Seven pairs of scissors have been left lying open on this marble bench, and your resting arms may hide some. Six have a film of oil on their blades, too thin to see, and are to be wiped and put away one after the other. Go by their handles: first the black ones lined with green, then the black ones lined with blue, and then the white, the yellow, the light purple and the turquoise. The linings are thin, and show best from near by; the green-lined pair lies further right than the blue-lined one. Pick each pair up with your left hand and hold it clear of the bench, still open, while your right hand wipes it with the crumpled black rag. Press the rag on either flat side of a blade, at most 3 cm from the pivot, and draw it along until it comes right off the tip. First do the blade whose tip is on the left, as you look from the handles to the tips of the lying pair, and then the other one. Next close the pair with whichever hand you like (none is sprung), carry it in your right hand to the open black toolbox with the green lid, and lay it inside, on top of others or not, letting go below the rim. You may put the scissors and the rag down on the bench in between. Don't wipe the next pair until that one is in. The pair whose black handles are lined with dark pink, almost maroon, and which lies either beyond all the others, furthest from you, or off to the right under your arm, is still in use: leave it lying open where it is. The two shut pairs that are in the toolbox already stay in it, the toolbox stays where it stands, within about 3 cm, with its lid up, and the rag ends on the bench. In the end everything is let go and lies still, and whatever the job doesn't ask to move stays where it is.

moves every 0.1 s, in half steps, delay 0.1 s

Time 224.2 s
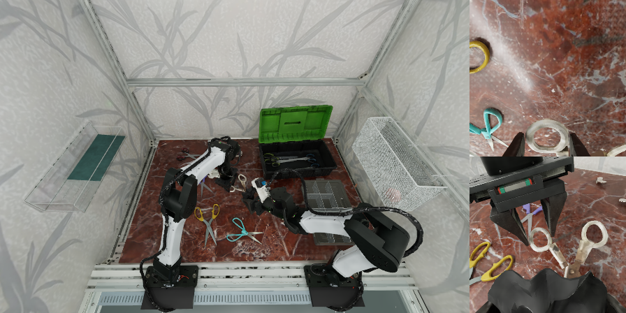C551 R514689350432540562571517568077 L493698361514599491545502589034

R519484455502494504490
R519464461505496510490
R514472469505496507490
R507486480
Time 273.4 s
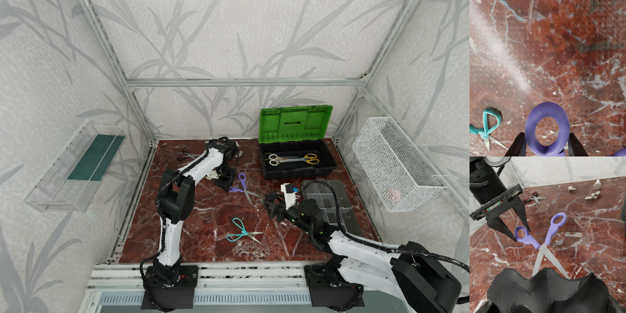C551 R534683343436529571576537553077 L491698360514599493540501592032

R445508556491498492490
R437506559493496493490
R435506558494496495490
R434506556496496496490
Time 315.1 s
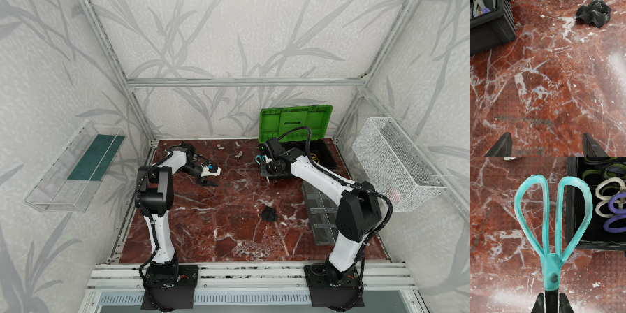C551 R537682377488589545599512504010 L480695373581559496482519404055

R649502585506626502491
R647496591516626503491
R647492594526624504491
R646490595534624504491
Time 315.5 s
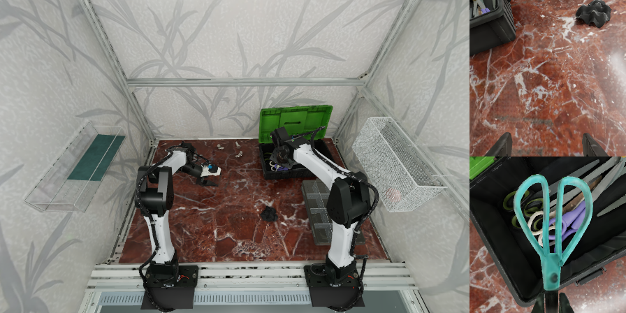C551 R556684391511588546584517448010 L480695373581559496482519404055

R647486599544622507491
R646482604554620508491
R645490599558612507491
R641498594560608505491
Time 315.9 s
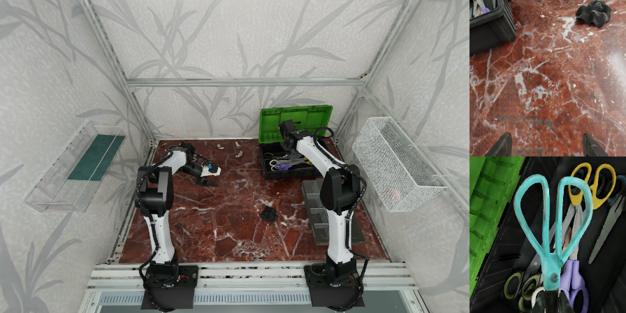C551 R574685408533581549542534416010 L480695373581559496482519404055

R607540560534578498491
R573576530510552495491
R541590505491528492491
R528588496484514488491
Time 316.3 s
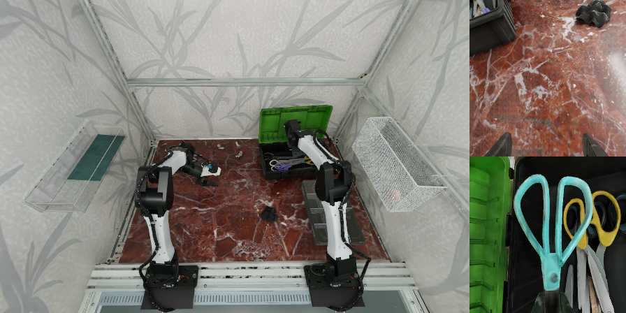C551 R587696418546576545509547412010 L480695373581559496482519404055

R522560493487508488491
R522538493489506488491
R522512496494506489491
R523498499497506489491
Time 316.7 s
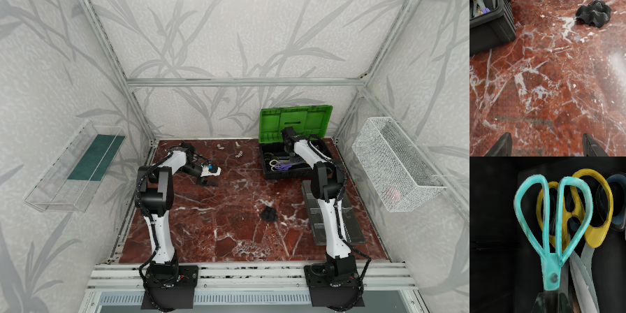C551 R588708417548579539508540409010 L480695373581559496482519404055

R521492497498506490514
R522490493497506489513
R524492492497506489511
R524492492497506489500
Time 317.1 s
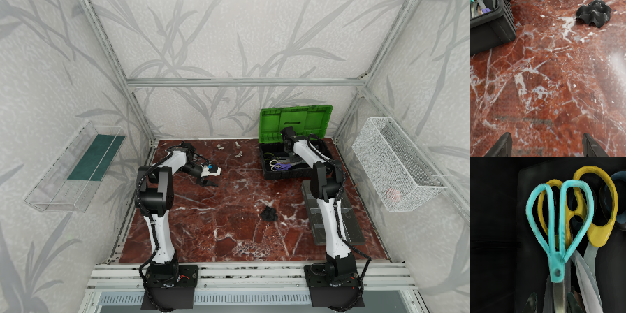C551 R588708418548579539508541409021 L480695373581559496482519404055

R521496492497504489500
R515500492497504492500
R509502492497502495500
R504504496
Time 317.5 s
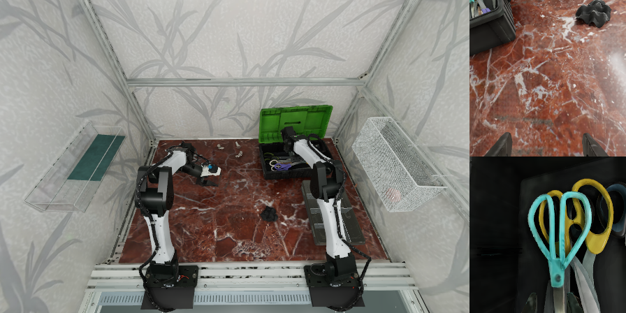C551 R589707417551577538508540409022 L480695373581559496482519404055

R501478501503500500500
R499456504509500502500
R497416503519498503500
R496380502527498506500
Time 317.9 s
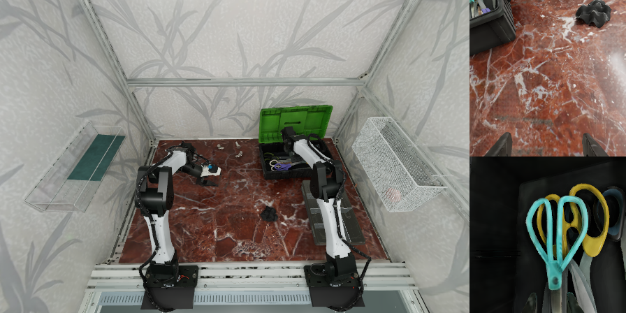C551 R590707417552577537508539408022 L480695373581559496482519404055

R498358458523496504522
R498352421517494505522
R499374378506494502533
R496400360497492500522
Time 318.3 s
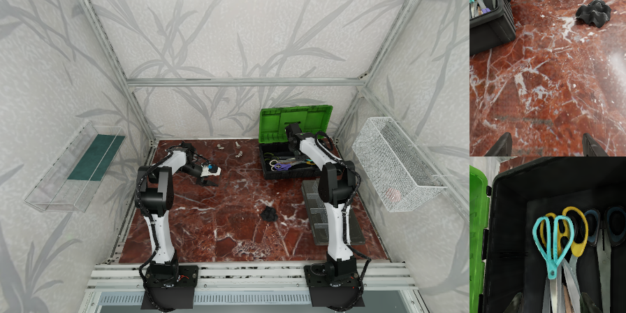C551 R591692408552575541508543410048 L480695373581559496482519404055

R489430389497492500520
R488448420501492501510
R492468461504496504505
R495482479
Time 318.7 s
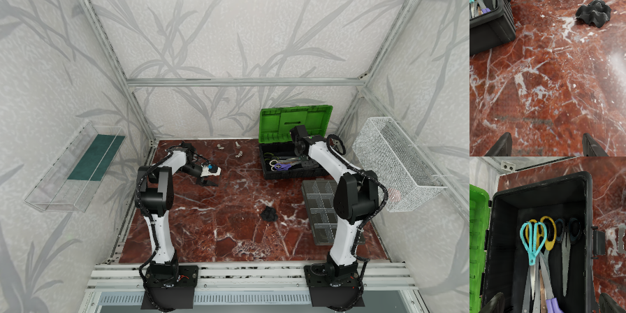C551 R591681392551576541511542410073 L480695373581559496482519404055

R494486492
R494486492
R494486492
R494486492
R494486495
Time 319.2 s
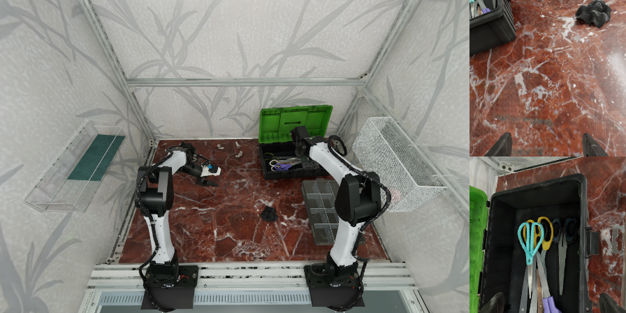C551 R591680391551576541511542410073 L480695373581559496482519404055

R494488498
R494494500
R494502500
R495504503
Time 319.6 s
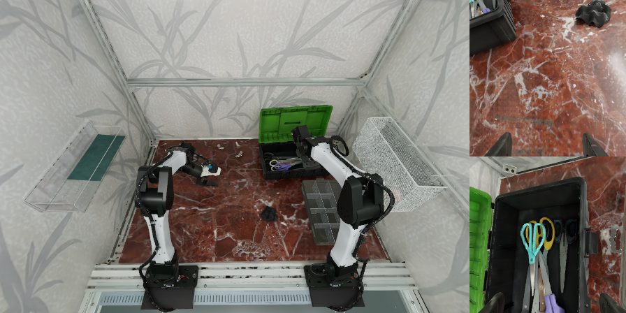C551 R591678390551575543511543411073 L480695373581559496482519404055

R495504503
R497502503
R497502503
hold
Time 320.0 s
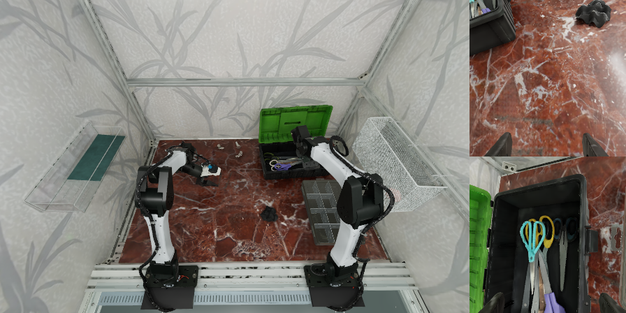C551 R590678390550576543511543411073 L480695373581559496482519404055

hold
hold
hold
hold
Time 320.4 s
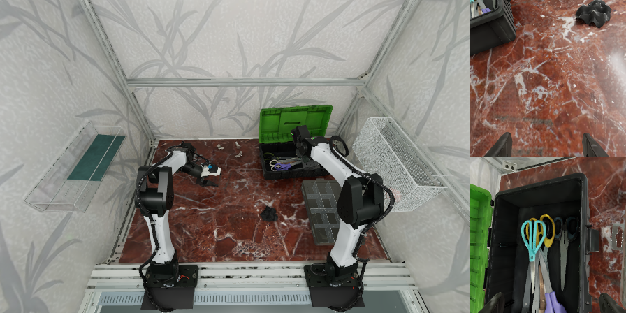C551 R590678390549576543511544411073 L480695373581559496482519404055

hold
hold
hold
hold
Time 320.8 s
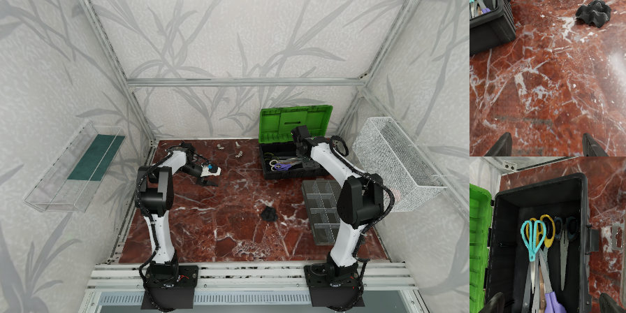C551 R590678390549576543511544411073 L480695373581559496482519404055

hold
hold
hold
hold
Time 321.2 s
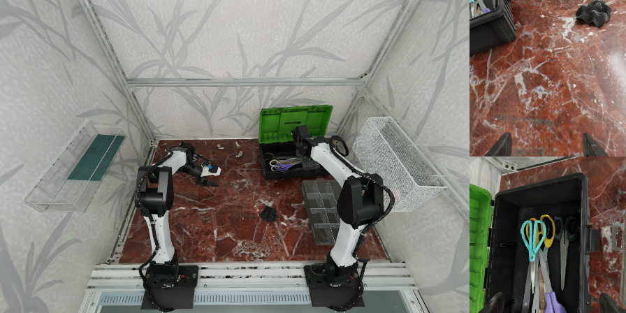C551 R590678390549576543511544411073 L480695373581559496482519404055

done
